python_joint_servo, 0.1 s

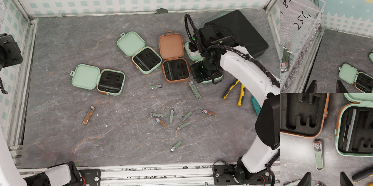R joints 20 106 86 -61 2 -1, 356 -183 91, 13 1 -99, 34 -94 4, 40. L joints 12 79 113 -72 -5 0, 312 385 411, 75 25 -61, 28 -96 -6, 29. Camera -20 47 880, 37 1 -93, -3 -100 -2
right.servo_j([0.353, 1.844, 1.495, -1.071, 0.033, -0.016])
right.gripper.move(0.040)
left.servo_j([0.211, 1.370, 1.967, -1.258, -0.084, 0.004])
left.gripper.move(0.029)

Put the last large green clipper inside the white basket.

right.servo_j([0.365, 1.915, 1.575, -1.212, 0.003, -0.020])
right.gripper.move(0.039)
left.servo_j([0.244, 1.326, 1.806, -1.216, -0.043, 0.102])
left.gripper.move(0.028)
